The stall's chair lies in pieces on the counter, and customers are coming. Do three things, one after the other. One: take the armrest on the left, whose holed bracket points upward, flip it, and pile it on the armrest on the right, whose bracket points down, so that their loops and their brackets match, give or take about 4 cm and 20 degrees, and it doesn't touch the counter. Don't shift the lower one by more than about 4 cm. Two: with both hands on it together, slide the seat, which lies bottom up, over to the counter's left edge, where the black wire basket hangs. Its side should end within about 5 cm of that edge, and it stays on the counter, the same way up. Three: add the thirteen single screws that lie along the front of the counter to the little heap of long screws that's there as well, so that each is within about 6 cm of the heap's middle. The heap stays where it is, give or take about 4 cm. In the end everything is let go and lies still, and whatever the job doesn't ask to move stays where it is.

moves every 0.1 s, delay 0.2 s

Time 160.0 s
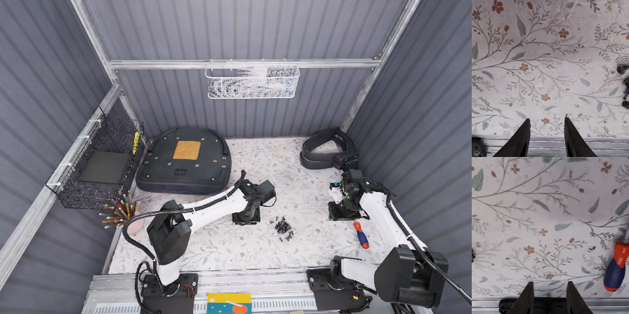C550 R601698331502600506600498499033 L508696330501600508600499500033

hold
hold
hold
hold
hold
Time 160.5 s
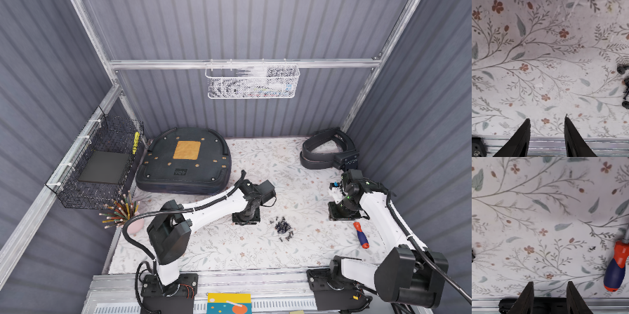C550 R601698331502600506600498499033 L508696330501600508600499500033

hold
hold
hold
hold
hold
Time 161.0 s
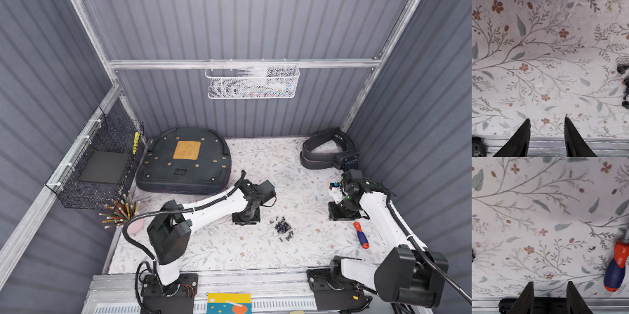C550 R601698331502600506600498499033 L508696330501600508600499500033

done
